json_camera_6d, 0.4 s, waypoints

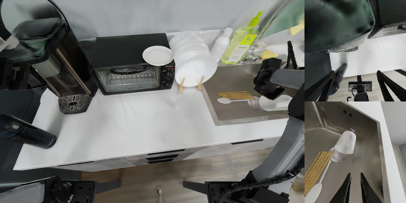R 631 -31 641, 78 34 52, 26 58 -77, 24. L -352 -52 340, 2 11 99, 100 2 -2, 93. Camera 744, 0 -53 -85
{"right": {"position": [0.631, -0.031, 0.641], "rotation": [0.564, -0.739, -0.367, 0.261, 0.582, -0.770], "gripper": 0.024}, "left": {"position": [-0.352, -0.052, 0.340], "rotation": [0.019, -0.994, 0.112, 1.000, 0.017, -0.021], "gripper": 0.093}}

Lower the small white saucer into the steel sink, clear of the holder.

{"right": {"position": [0.523, -0.045, 0.561], "rotation": [0.285, -0.953, -0.106, 0.645, 0.272, -0.714], "gripper": 0.023}, "left": {"position": [-0.352, -0.052, 0.340], "rotation": [0.019, -0.994, 0.111, 1.000, 0.017, -0.021], "gripper": 0.093}}
